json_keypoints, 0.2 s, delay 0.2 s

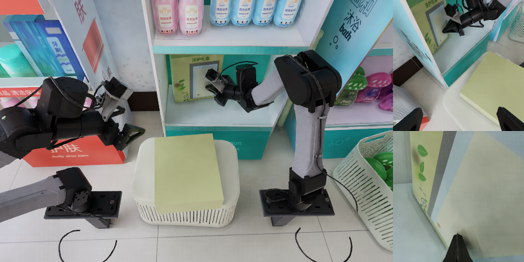R 443 -70 69, 59 71 -39, 81 -46 37, 0. L 146 159 236, 54 -62 -57, -76 -65 0, 92. Camera -245 -2 724, 59 -2 -81, -2 -100 2
{"right": {"points": [372.2, -155.1, 115.7, 434.6, -65.4, 65.1, 450.7, -74.6, 72.6]}, "left": {"points": [81.7, 233.2, 304.3, 103.8, 122.2, 235.6, 188.5, 195.4, 235.8]}}

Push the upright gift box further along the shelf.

{"right": {"points": [363.3, -154.3, 111.8, 426.6, -65.2, 61.4, 442.6, -74.5, 69.0]}, "left": {"points": [81.8, 233.4, 304.2, 103.8, 122.4, 235.4, 188.6, 195.6, 235.7]}}
